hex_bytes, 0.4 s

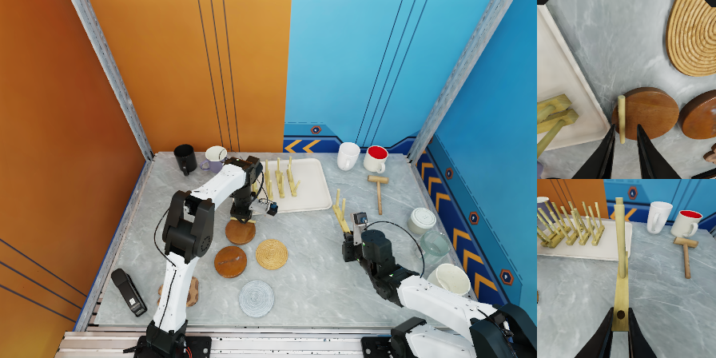R 258 784 435, -14 51 85, 98 -1 17, 18. L -81 827 526, -1 100 -3, -17 -3 -98, 28. Camera 874, 0 76 65, 100 0 0

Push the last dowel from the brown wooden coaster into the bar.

8048007FF800800800FFF81C7FF88781C82C80CB20
